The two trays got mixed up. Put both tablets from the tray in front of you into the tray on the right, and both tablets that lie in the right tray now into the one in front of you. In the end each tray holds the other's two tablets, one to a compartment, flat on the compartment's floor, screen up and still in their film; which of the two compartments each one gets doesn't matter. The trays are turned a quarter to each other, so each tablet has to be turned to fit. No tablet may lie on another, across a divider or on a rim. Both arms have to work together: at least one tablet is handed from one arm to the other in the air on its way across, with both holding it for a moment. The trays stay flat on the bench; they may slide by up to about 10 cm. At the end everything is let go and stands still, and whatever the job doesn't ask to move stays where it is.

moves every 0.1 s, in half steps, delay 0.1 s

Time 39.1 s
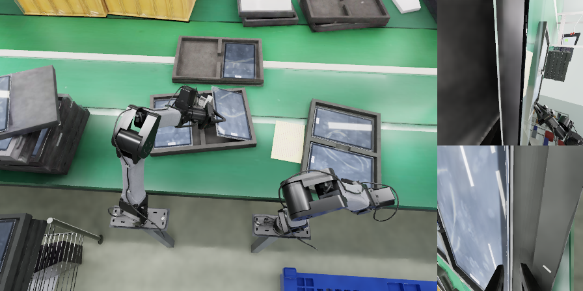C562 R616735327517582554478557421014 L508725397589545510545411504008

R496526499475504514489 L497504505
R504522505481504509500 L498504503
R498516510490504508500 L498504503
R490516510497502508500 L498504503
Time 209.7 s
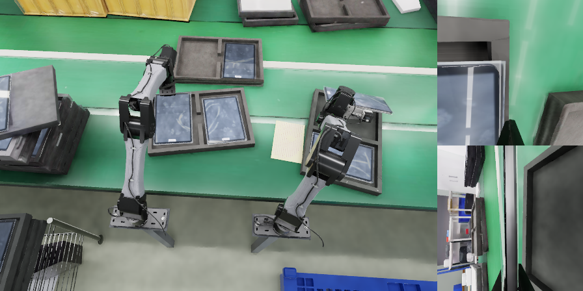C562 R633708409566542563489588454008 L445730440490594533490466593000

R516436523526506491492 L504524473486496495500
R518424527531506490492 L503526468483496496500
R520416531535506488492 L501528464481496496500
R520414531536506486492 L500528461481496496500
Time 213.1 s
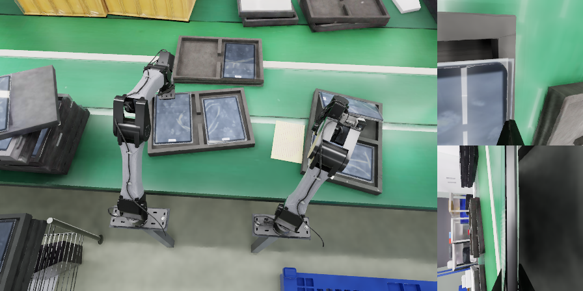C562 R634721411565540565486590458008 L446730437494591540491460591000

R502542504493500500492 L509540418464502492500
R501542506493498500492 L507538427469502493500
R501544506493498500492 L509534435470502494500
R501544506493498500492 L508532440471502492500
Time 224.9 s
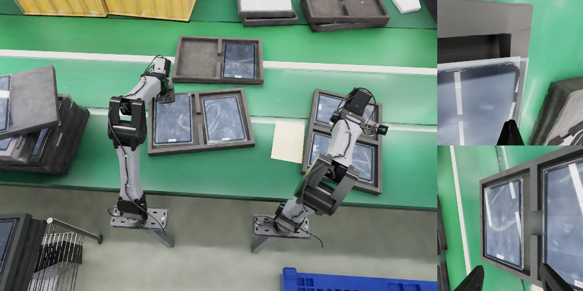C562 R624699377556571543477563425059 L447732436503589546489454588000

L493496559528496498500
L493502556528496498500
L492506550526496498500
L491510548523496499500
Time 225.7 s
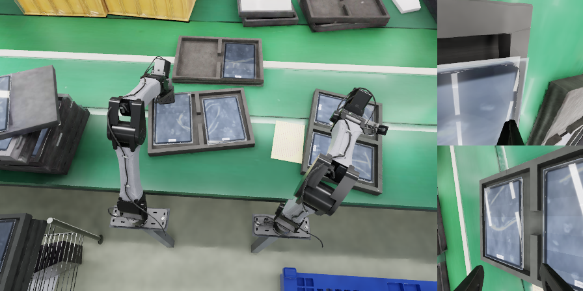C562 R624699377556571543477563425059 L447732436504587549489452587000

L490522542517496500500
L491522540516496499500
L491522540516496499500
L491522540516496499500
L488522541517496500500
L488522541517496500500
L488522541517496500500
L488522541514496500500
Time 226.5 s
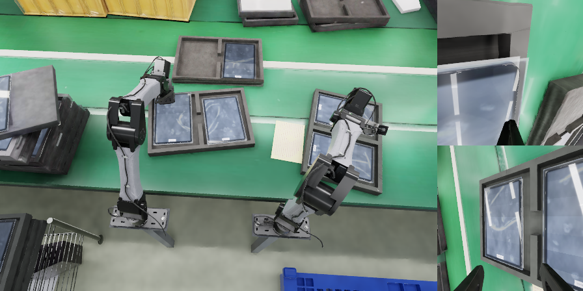C562 R624699377556571543477563425059 L447732436504587549489451587000

L488522541514496500500
L490520542514496500500
L490522539514496500500
L490522539514496500500
L500500500500500500500
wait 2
L498500503
L490464539518496498500
L483428573534494497500
L487402598551494494500
L493378622565496492500
L499386616563496493500
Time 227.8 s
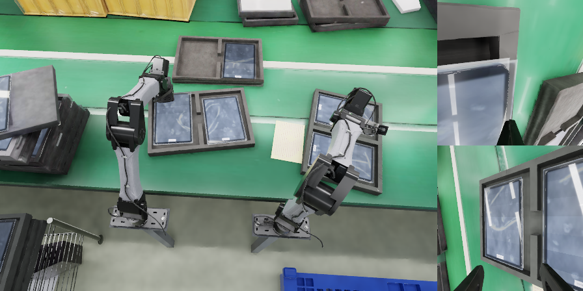C562 R624699377556571543477563425059 L446729438504585553488448585000

L502394604559498493500
L500422580547498496500
L496446561537498496500
L496462548528498498500
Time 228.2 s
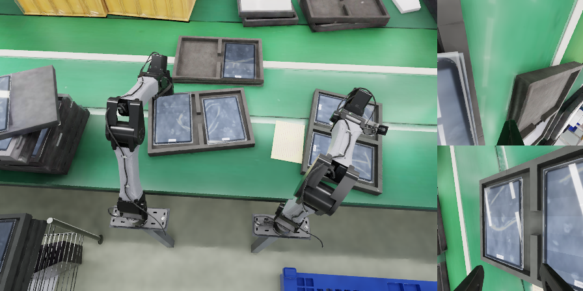C562 R624699377556571543477563425059 L447724445506578563487438577000

L494476537523498499500
L491502520514498500500
L488526506507498500500
L490512515512498501500
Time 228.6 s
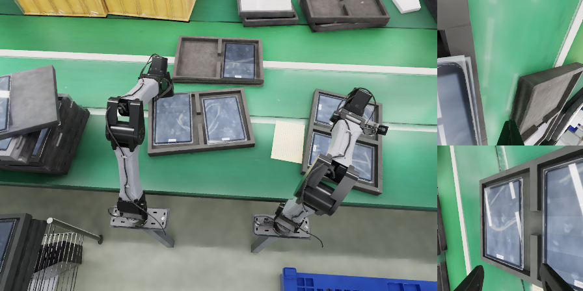C562 R624699377556571543477563425059 L446728443505579561487440579000

L494488530517498500500
L493466544524498497500
L495462545526498498500
L495462545526498498500
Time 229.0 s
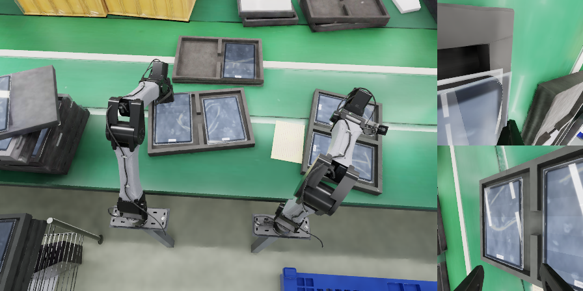C562 R624699377556571543477563425059 L446732440505582557487444582000

L495462545526496498500
L495462545526498498500
L495462545526498498500
L495462545526498498500
L495462545526498498500
L495460545526498498500
L495464543523498499500
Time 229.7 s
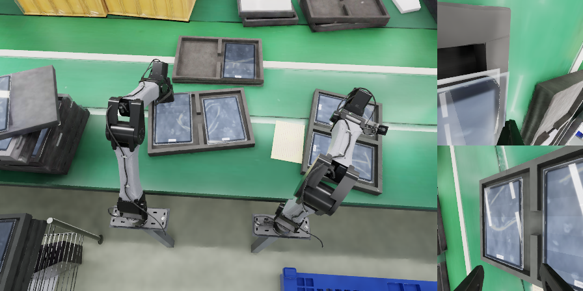C562 R624699377556571543477563425059 L446732441505581558487443581000

L495466538522498501500
L495466538520498499500
L495466538520498499500
L495466538521498498500
L495466538521498498500
L495466538520498499500
L495466538520498499500
L497466539520498499500
L497466539520498499500
L497466539520498499500
L500500500500500500500
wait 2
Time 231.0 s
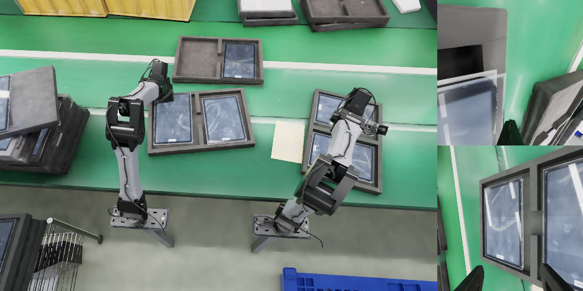C562 R624699377556571543477563425059 L446732441505581558487443581000

L499496504
L500496507
L500496507
L500502497499500502500
L498508486493500503500
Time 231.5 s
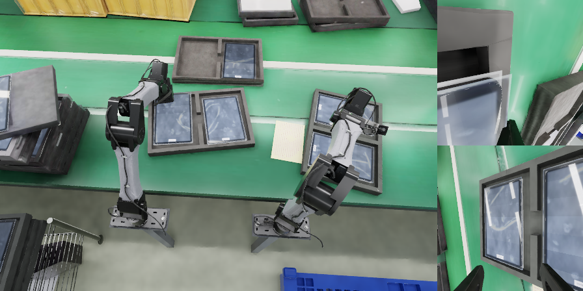C562 R624699377556571543477563425059 L446733440505582558487443581000

L496516475486500502500
L495522462480500503500
L493524454475500504500
L491530443469500505500
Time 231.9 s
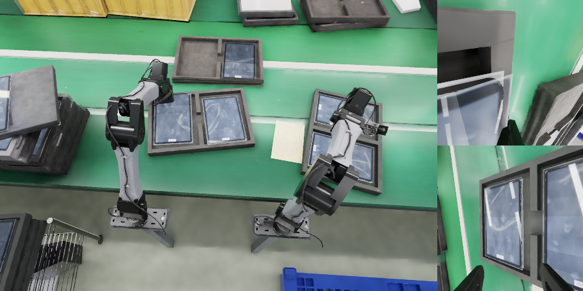C562 R624699377556571543477563425059 L445733440505582557487444582000

L491534433465500505500
L491538425461500507500
L490540420458500507500
L489542414457500506500
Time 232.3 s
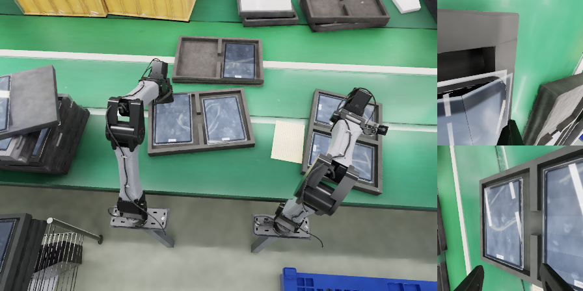C562 R624699377556571543477563425059 L445732439505583555487446583000

L491542418459500506500
L492542421461500507500
L491542423461500507500
L491542423462500505500
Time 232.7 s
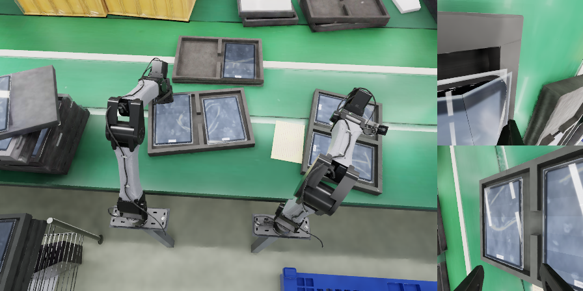C562 R624699377556571543477563425059 L445732438505585553487448584000

L492542424462500505500
L491542425464500506500
L491542425464500506500
L491542425464500506500
L491542425464500506500
L491542425464500506500
L491542425464500506500
L493542427464500506500
L493542427465500505500
L493542427463500504500
L493542427463500504500
L500500500500500500500
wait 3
L499508484492500501500
L496514471484500501500
L496518461479500502500
L496520451473500503500
L494520449472500505500
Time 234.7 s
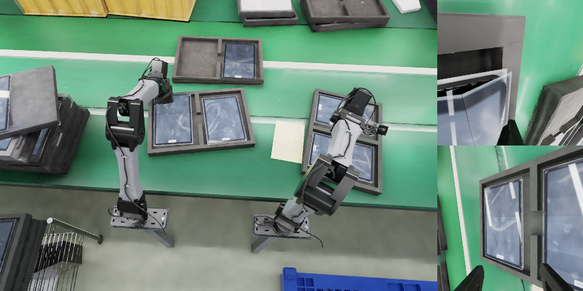C562 R624699377556571542477563425059 L445732438504585552487449585000

L494522447471500504500
L496520453475500504500
L500502483490500500500
L506466526511500498500
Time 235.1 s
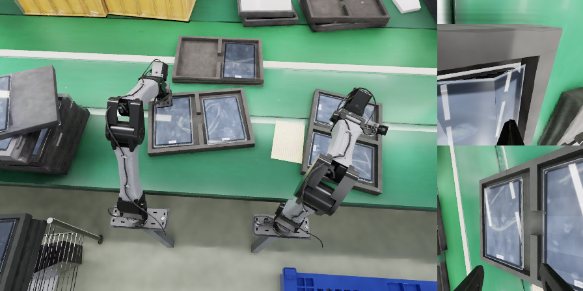C562 R624699377556571542477563425059 L444735432503590543488457590000

L511432564529500496500
L512414577535500495500
L514400588541500494500
L512412577538500495500
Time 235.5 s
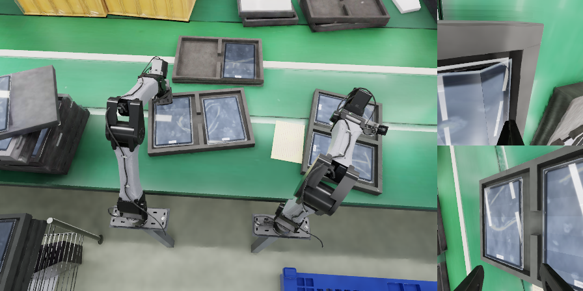C562 R624699377556571542477563425059 L445731435504589546488454588000

L511426564532500496500
L509442553527500497500
L509444550525500496500
L510448549525500496500
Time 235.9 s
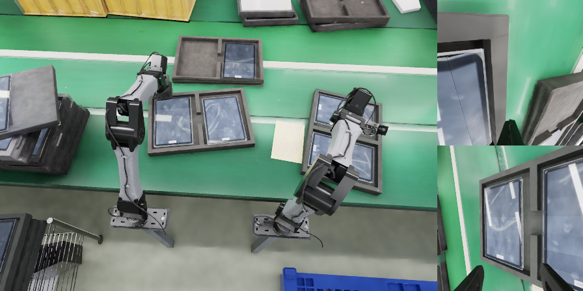C562 R624699377556571542477563425059 L445727438504586551487450586000

L509452546524500497500
L508452545524500497500
L508452545522500496500
L508454545522500496500
L508454545522500496500
L508454545522500496500
L508454545522500496500
L508454545522500496500
L507458539521500498500
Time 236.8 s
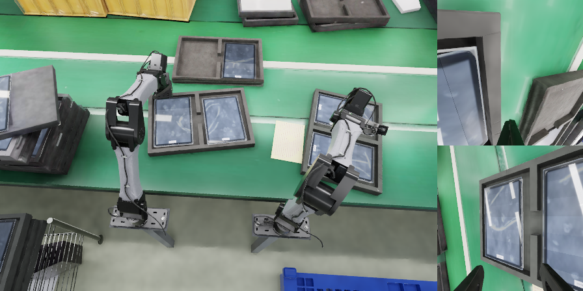C562 R624699377556571542477563425059 L446725440504585553487448585000

L505472531517500497500
L503484517511500498500
L502490511508500499500
L500492510
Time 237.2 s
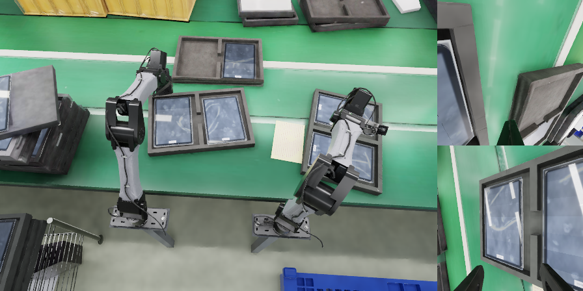C562 R624699377556571542477563425059 L446722443505582558487443581000

L501494508
L501494506
L501494506
L501494506
L501494506
L501494506
L501496506
L499496504
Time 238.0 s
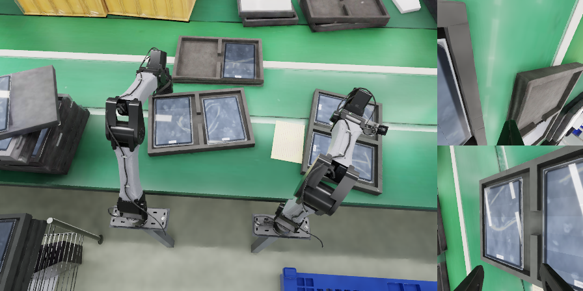C562 R624699377556571542477563425059 L446721444505581559487442581000

hold
hold
hold
hold
hold
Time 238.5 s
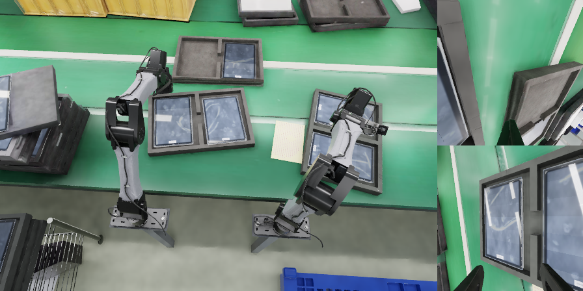C562 R624699377556571542477563425059 L446721444505580560487441580000

hold
hold
L501502496
L501502496
hold
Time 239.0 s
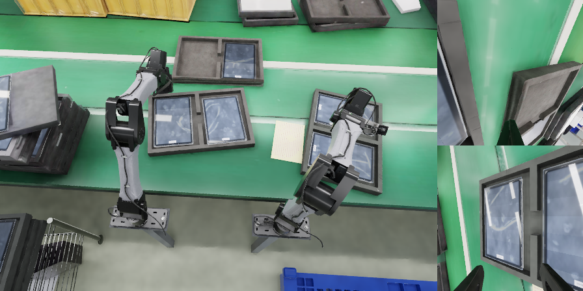C562 R624699377556571542477563425059 L446721445506580560487441580000

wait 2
L515534454475504504500
L529568413451508507500
L520584387437508510500
L510588378429506511500
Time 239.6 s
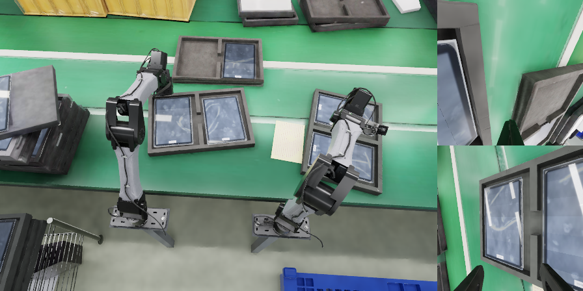C562 R624699377556571542477563425059 L447724440505585553488448584000

L502568406443504509500
L500544434457502506500
L503518461473502503500
L503500478483502503500
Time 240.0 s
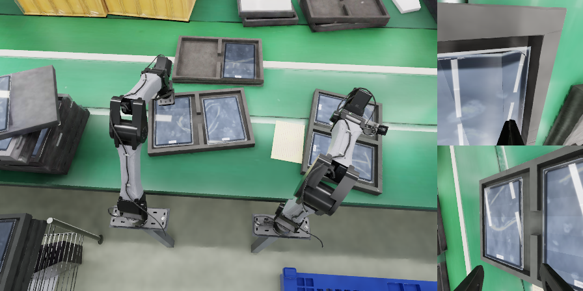C562 R624699377556571542477563425059 L447733430503594533490467594000

L504510481486502502500
L505526479483502503500
L504540476480502503500
L504546473478502504500
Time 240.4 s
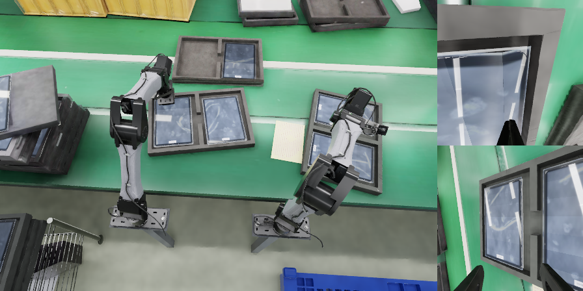C562 R624699377556571542477563425059 L447733430502595532490468594000

L504542476480502503500
L504536476482502502500
L504532476483502503500
L504536476482502502500
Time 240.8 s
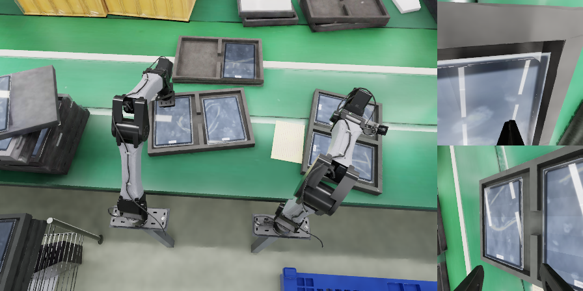C562 R624699377556571542477563425059 L447737429502596529491471595000

L504536476482502502500
L504536476482502502500
L504536476483502503500
L504536476483502503500
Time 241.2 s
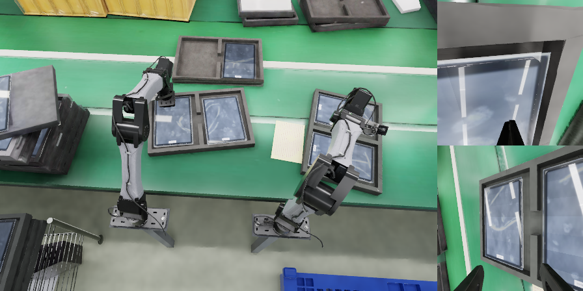C562 R624699377556571542477563425059 L447737429502596528491472595000

L504536476483502503500
L504536476483502503500
L504536476483502503500
L504536476483502503500
L504534476483502503500
L504534476486502502500
L504534476486502502500
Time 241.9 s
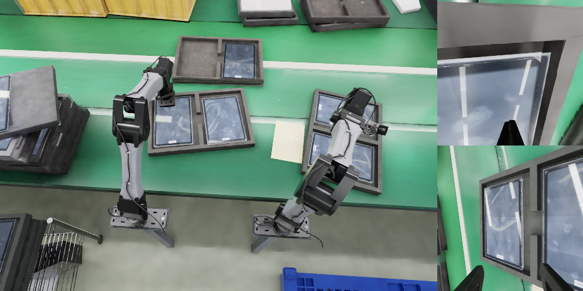C562 R624699377556571542477563425059 L447737429502596527491473596000

L504534476486502502500
L504534476486502502500
L500500500500500500500
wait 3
R472504498499486504500 L501472498503500500500
R445506495499472509500 L500442497
R412508497498452513492 L493414495504504501514
R390506503499436516492 L487388494507506505505
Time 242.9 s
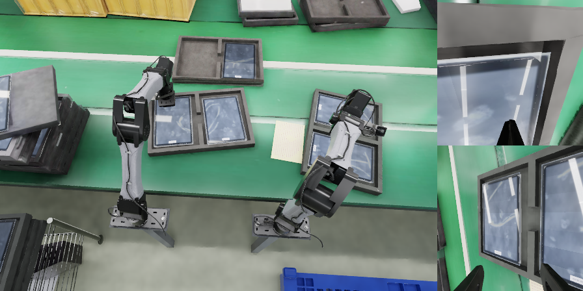C562 R621700376552572545479562424058 L447736429502596527491473596001

R371508510499420516487 L473388466504520512505
R352512513499408519491 L460390438501536520500
R344514513498402520489 L445376425511558530512
R343510512499402522493 L432366423520574538509
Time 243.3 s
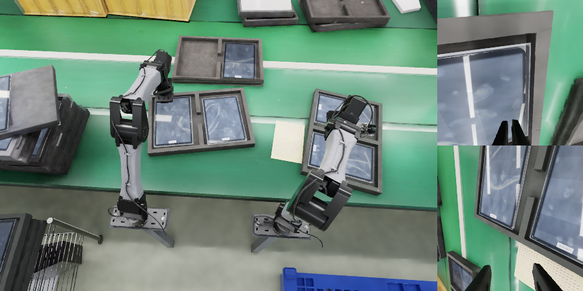C562 R605700376530575559500562421043 L447726426501596527502473596008

R345510516499400522488 L424370420523584543513
R343512519500398524491 L424376424525588544509
R339508514500398524488 L433392411517592541513
R335506512502396526492 L441402400512596538508
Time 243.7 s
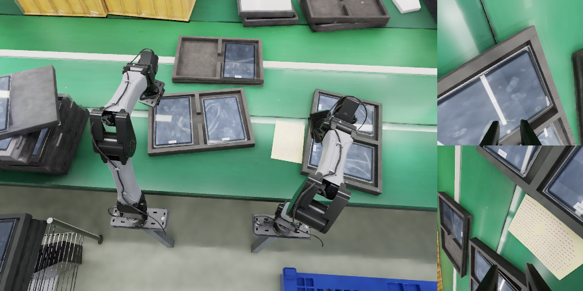C562 R585702378494577563527562427028 L438712412499595532541471586025

R331516497500400527491 L440402397512598538513
R330530481499404529495 L441400393514602539510
R325538470501406530492 L443400397514602539514
R323542464501406530494 L449404398517602539509
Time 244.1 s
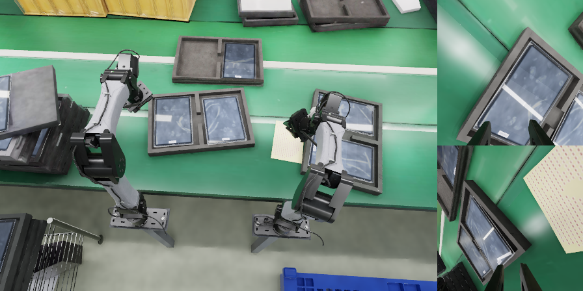C562 R562705379459576551551565444017 L428699398499592538578477558042

R322538465503404531494 L453398403518600540512
R323530471505404531500 L456394403520600541508
R331528472505410531500 L470408418517586534508
R340522473505416531500 L483420434517572529500
